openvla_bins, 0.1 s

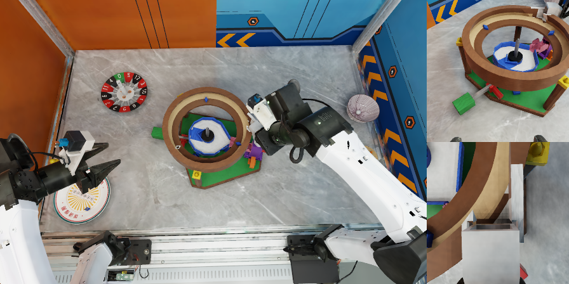R 140 -15 706, -24 6 97, 80 -56 23, 30. L -245 29 593, 70 -37 62, 64 71 -30, 49. Camera 837, 0 -36 -93

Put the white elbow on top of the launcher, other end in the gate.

128 128 129 128 128 128 0 128 128 128 128 128 128 136
